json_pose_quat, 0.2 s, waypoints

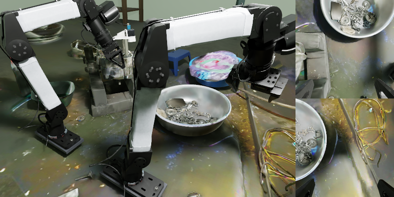R 292 -442 287, 46 -9 -88, -18 -98 0, 95. L 272 57 294, 31 -37 -88, -68 -73 7, 95. Camera -295 -432 565, 73 45 -52, 53 -85 0
{"right": {"position": [0.292, -0.442, 0.287], "rotation": [0.024, 0.966, -0.089, 0.240], "gripper": 0.095}, "left": {"position": [0.272, 0.057, 0.294], "rotation": [0.120, 0.904, -0.347, 0.217], "gripper": 0.095}}

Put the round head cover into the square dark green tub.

{"right": {"position": [0.294, -0.446, 0.290], "rotation": [0.018, 0.964, -0.087, 0.251]}, "left": {"position": [0.277, 0.020, 0.280], "rotation": [0.155, 0.871, -0.416, 0.209]}}
